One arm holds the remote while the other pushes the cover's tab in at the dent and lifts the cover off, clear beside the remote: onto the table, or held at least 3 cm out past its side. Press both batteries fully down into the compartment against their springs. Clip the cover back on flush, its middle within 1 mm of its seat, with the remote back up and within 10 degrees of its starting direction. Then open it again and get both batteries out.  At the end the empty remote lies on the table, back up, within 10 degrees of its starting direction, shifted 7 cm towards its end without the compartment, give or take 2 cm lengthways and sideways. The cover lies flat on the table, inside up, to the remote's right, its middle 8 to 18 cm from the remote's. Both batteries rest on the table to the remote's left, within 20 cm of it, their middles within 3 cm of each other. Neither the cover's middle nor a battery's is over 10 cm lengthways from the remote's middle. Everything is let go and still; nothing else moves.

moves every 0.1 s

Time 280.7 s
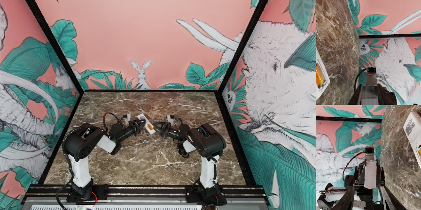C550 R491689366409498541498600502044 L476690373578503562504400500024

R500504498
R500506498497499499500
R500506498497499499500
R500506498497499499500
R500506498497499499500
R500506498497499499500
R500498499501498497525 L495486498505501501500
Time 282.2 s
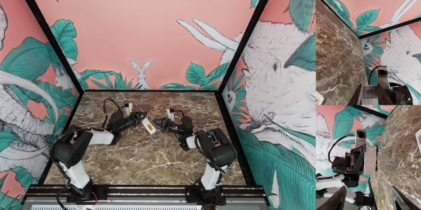C550 R492680365405504531512596526070 L479678380581509558525405480024

R502516498512490478500 L512543525500506532500
R502517497512489478500 L512553525498506533500
R503517496512489478500 L511553523498506533500
R504518495511489478500 L510546521500506532500
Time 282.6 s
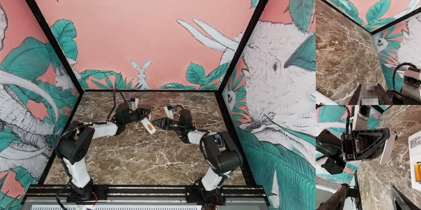C550 R492682366405519524527587542070 L483684389579529554548416474024

R505517494511489478500 L509537521502506531500
R506516493511488478500 L509532522504506530500
R506522493509488478500 L510536520504507530500
R507529494507489477500 L510541518503507531500
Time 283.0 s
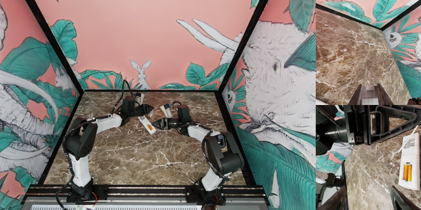C550 R492683366407534517537573557070 L487686397574542553564432465024

R508535493505489476500 L509544518503507532500
R508541493504489475500 L508543518503506532500
R508538492505489475500 L508540518503506531500
R507532490506489476500 L507540518504506531500
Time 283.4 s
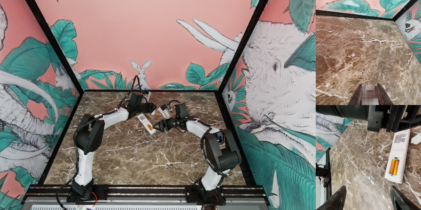C550 R494690366415551514545558568070 L492692404565556552576453456024

R506523491508488477500 L506540518504506531500
R507520493509488478500 L505541518503506531500
R508519493509488477500 L504541517503506532500
R508521492508489477500 L504540517503506532500
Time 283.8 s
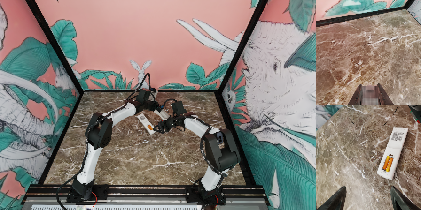C550 R494691365424564514546538580070 L497696412553565554582475448024

R508521492508489477500 L502541513502506531500
R509520493509489477500 L500542511501506529500
R509511494509491480500 L495545504498504524500
R509502495509492484500 L492546499496503520500
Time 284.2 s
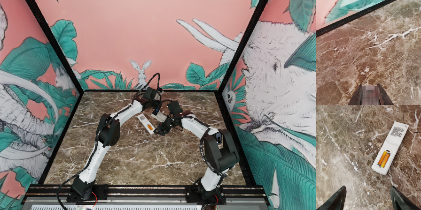C550 R495694364435575515543519588070 L500702417543572555582495443024

R508493495509494487500 L490543493494501515500
R507485496510494489500 L491537492494501512500
R506486496512493487500 L494528493495500509500
R506492497513492484500 L496524494496500507500
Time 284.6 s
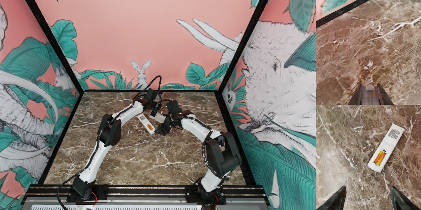C550 R496691364442579521538503592070 L498706416538576553582499443024

R506500496508494486500 L497523495496500506500
R507503496503497489500 L498522495496500506500
R507508497498499492500 L498523495496500506500
R506511496496500494500 L498522496496500506500
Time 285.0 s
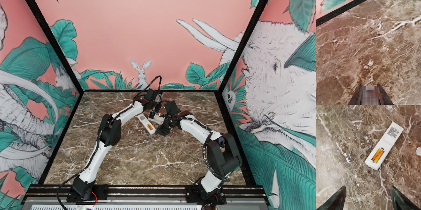C550 R497692363448582524534494594070 L498707416537576553582499443024

R504514495494500495500 L498522496497500505500
R504517494493500495500 L498521496497500505500
R504519494492500495500 L498521496497500505500
R504521493492500494500 L498521496497500505500
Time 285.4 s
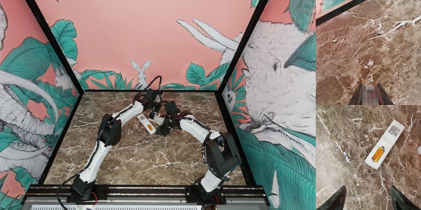C550 R497693363449583523534495594070 L498707416537576552582499443024

R504521492492500494500 L498521496497500505500
R504520492492500495500 L498521496497500505500
R504519492492500495500 L498521496497500505500
R504517492492500495500 L498520496497501505500
